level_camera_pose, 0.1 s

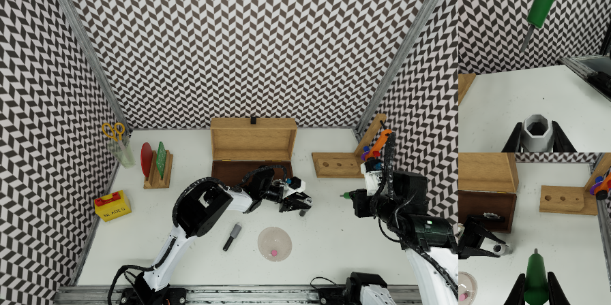R 363 636 355, -6 70 71, 100 1 8, 22. L 260 776 404, 96 12 -24, -24 1 -97, 31. Camera 879, -1 77 63, 100 2 0
R591659339494570571600501508022 L565694351596512476476501403031

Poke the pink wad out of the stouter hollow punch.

R591659339494570571600501508000 L565696351596511473472501404000
